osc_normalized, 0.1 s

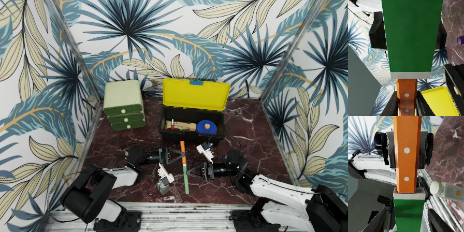R 146 -6 210, -4 99 -9, 37 -7 -93, 57. L 213 25 235, 5 -99 11, 36 -9 -93, 21. Camera -102 68 904, 61 -2 -79, -1 -100 1

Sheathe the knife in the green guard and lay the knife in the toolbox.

[0.014, -0.083, 0.007, -0.016, -0.001, -0.033, -0.30, 0.028, 0.003, -0.008, 0.013, 0.029, 0.025, 1.00]
